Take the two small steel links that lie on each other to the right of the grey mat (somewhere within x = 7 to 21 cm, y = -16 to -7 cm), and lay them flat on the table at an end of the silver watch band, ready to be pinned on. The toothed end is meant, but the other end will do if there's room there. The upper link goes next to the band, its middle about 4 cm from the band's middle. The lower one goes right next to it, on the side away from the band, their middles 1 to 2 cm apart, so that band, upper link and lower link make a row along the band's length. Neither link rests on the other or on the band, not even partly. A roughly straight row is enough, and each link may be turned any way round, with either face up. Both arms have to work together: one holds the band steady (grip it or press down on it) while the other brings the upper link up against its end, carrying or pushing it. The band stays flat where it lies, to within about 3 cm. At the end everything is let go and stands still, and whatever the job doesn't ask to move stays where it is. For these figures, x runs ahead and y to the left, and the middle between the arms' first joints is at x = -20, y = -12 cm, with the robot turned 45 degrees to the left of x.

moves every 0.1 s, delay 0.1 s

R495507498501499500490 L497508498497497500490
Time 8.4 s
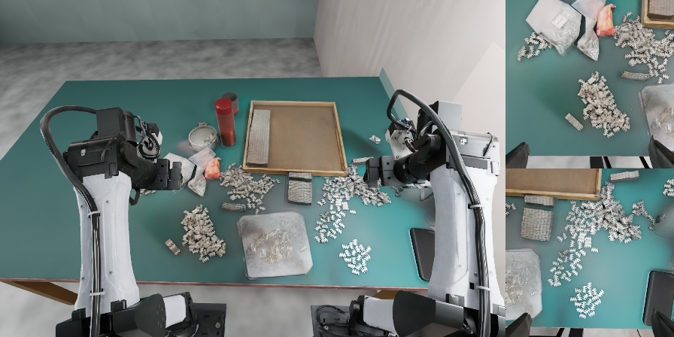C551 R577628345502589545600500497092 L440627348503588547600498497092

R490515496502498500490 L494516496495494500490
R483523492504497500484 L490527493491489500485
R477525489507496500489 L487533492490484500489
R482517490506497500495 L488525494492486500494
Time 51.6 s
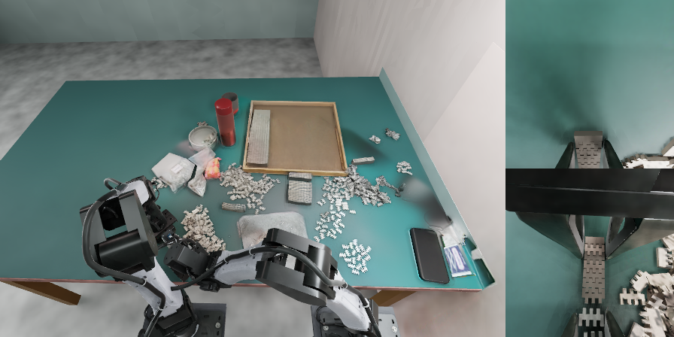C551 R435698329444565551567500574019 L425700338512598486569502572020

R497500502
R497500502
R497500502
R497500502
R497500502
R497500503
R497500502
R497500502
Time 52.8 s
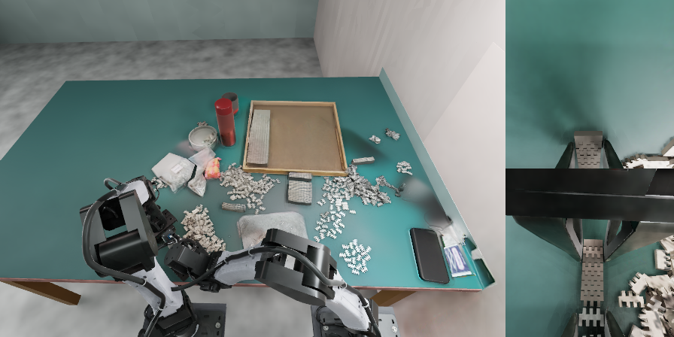C551 R435698329443564552567500574019 L425700338512598486569502572020

R498500499
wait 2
R499499500499499501514
R499499500499499501508
R498499498
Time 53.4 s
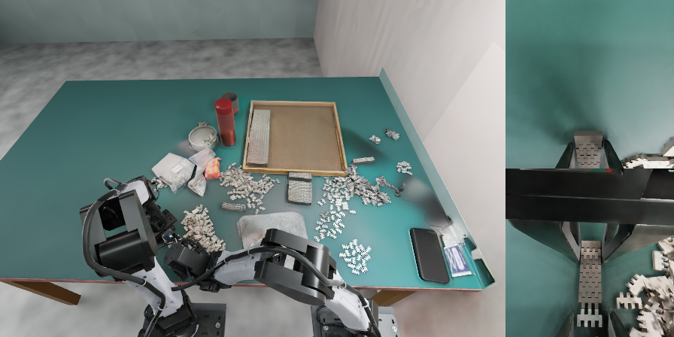C551 R435698330444564553568499573027 L425700338512598486569502572020

R498499497
R499499498
R499499498
R499500498
R498494500500500502500
R496488501502500504500
R495480502502500505500 L501501499500501499500
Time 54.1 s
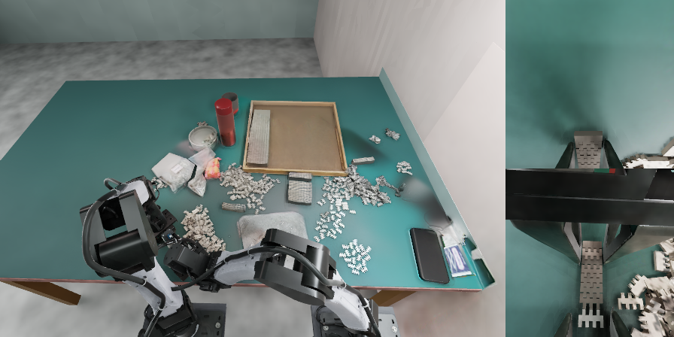C551 R434698329443564552567500574027 L425700338512598486569502572020

R495473503503501506500
R501464503502502504500 L502500498
R507454504502502502500 L502500498499501499500
R505454504502502503500 L502500498
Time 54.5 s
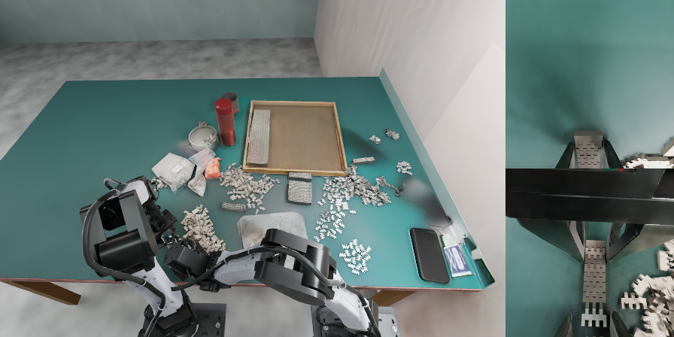C551 R435698329444565551567500574027 L425700338512598486569502572020

R506450506503502505517 L502501499
R508448507503502506517 L502501498
R510446508503503506508 L503500498499501498500
R511449509504503506500 L503501498
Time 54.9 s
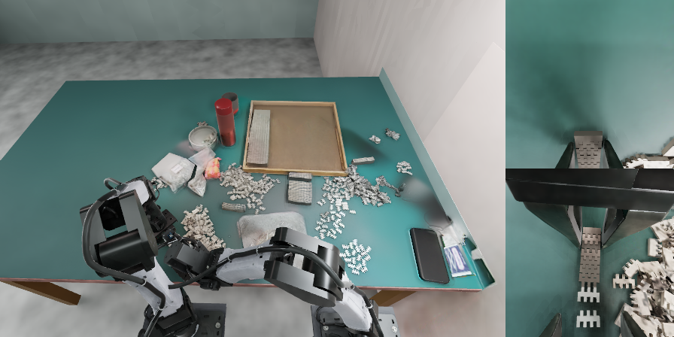C551 R438695327447570548566499575044 L425700338511598486569502572020

R510456509504503506500 L503501498
R510462508504503505516 L503501498
R510464508504503505516 L503501498
R510463509504503505508 L503501498
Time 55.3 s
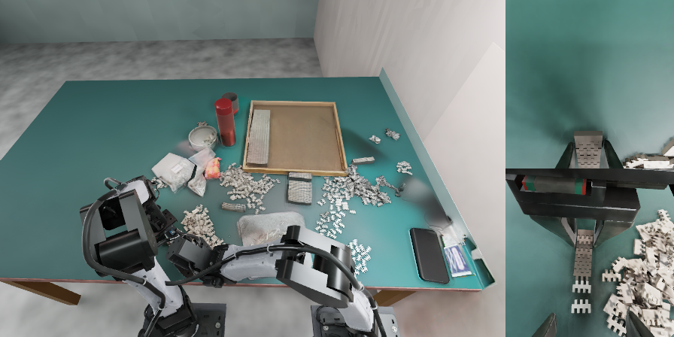C551 R441691327447570548566499575056 L425700338512598486570502572020

R510461509504503506500 L503501498
R509461509504503506500 L503501498
R506464508505502506500 L503501498
R504466508505502506500 L503500498
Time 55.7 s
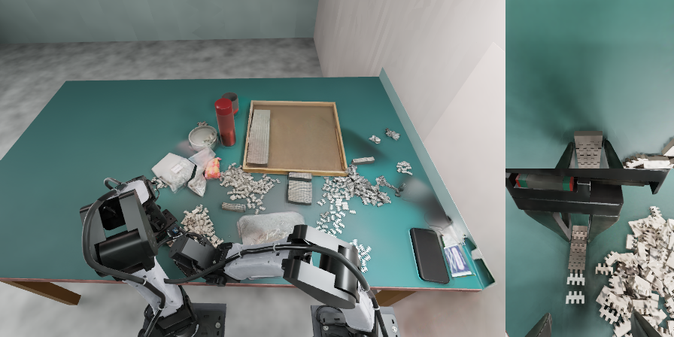C551 R444689327448571547566499575060 L425700338512598486570502572020

R503468509505502506500 L503501498
R502467509505503506500 L503501498
R502466509505503506500 L503501498
R502466509505503507500 L503500498
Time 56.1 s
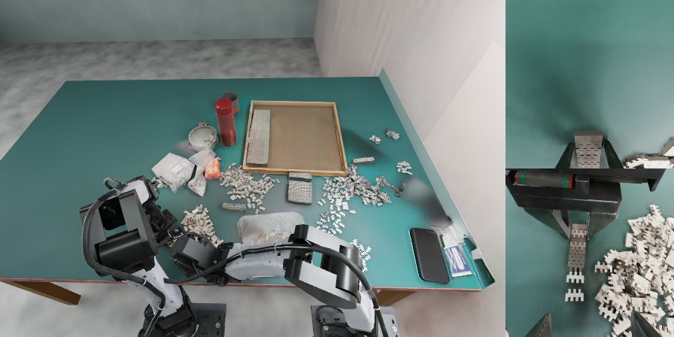C551 R444689327448571547566499575060 L425700338512598486570502572020

R502470509505503506500 L503500498
R502479507504502504500 L503501498
R501490504503502502500 L503501498
R500497502 L503501498
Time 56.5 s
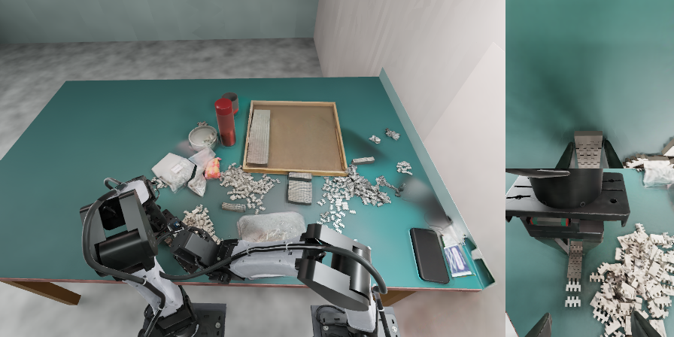C551 R444681329445567551568500574060 L425700338512598486570502572020

L503501498
L503501498
L503501498
L503501498
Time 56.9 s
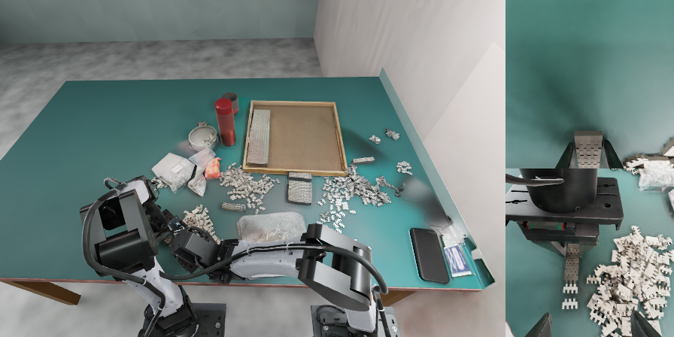C551 R445681329446566552568499573060 L426700338511598486570502571020

L503501498
L503500498
L503499498499501499500
L503499497
L503499497
L503499497
L503499497
L503499497
L502499498
L502499498
L502499498
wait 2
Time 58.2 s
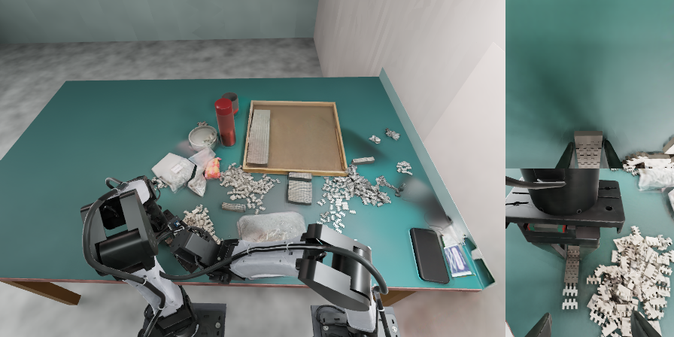C551 R445681329446566552568499573060 L426700337512598485571502571020

hold
hold
L500500500501500499514
L499500499500500500512
L499500499500500500507
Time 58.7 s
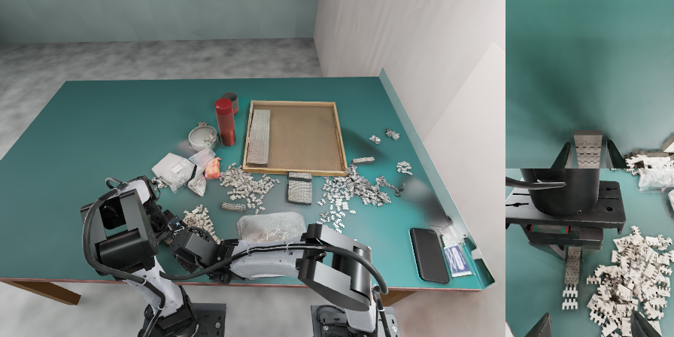C551 R445681329446566552568499573060 L427700337513598485571502571028

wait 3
L498496502502500502500
L498491505504500503500
L496484507507500504500
L495477510510499506500
L494468510507499504505
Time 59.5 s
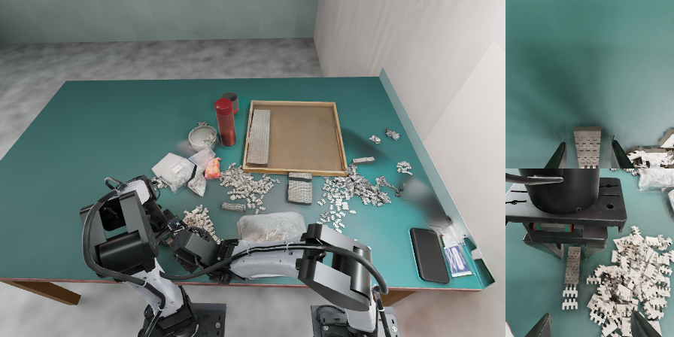C551 R445681329446566552568499573060 L426698338512598487571500571032

L494463508502499502505
L486456515500500500515
L478451525501500500512
L476461526501500500518
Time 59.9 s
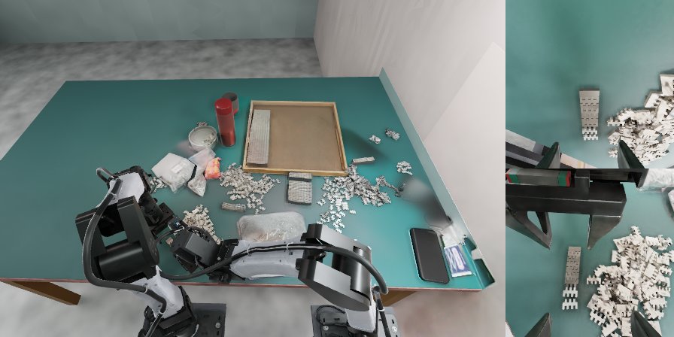C551 R445681329446566552568499573060 L426686338513598485571501570045

L477473522501500501512
L485485515501500501506
L489491511
L492495507
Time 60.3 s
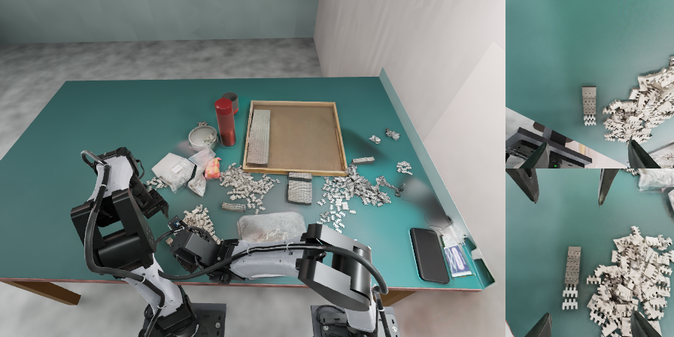C551 R445681329446566552568499573060 L421678343514598483571501570059

L493496506
L493496506
L493496506
L494497504
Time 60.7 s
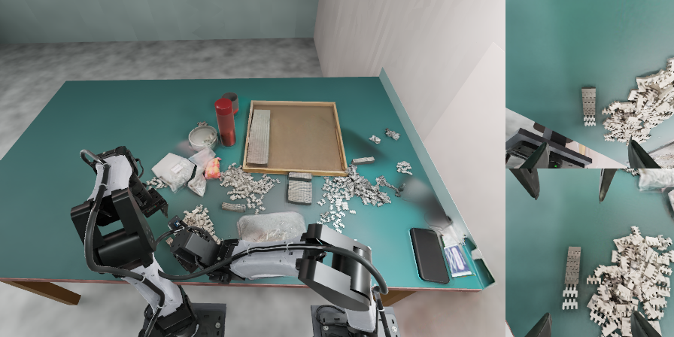C551 R445681329446566552568499573060 L421678344514598484571501570059

L496498502
L498499501
hold
hold
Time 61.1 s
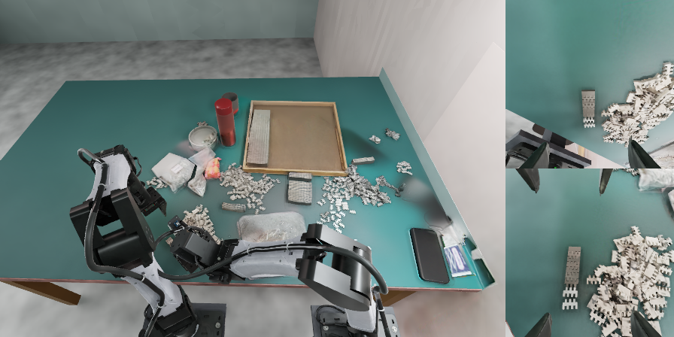C551 R445681329446566552568499573060 L420677345514598485571501571059

hold
hold
hold
hold
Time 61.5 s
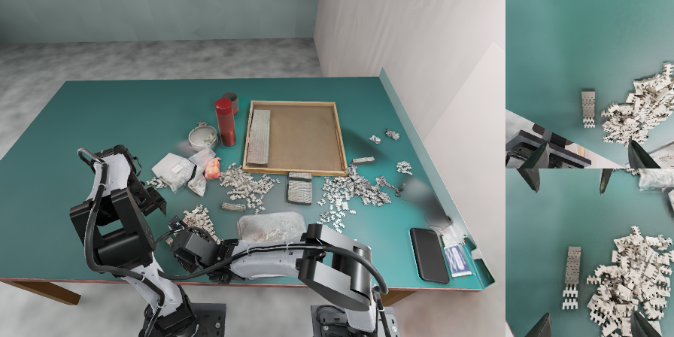C551 R445681329446566552568499573060 L420677345514598485571501571059

hold
hold
hold
hold
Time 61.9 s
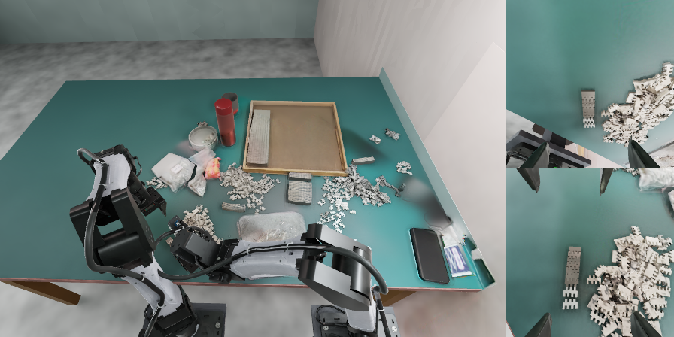C551 R445681329446566552568499573060 L420677345514598485571501571059

hold
hold
hold
hold
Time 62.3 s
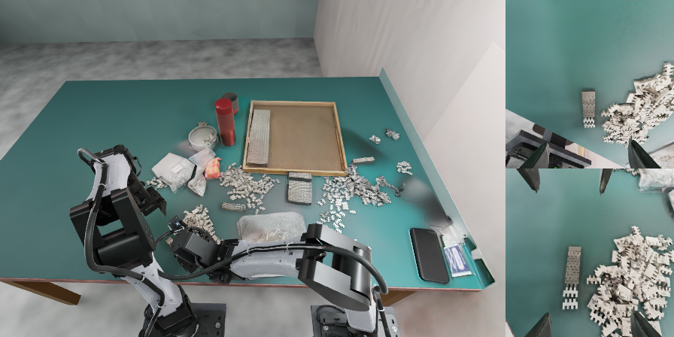C551 R445681329446566552568499573060 L420677345514598485571501571059

done
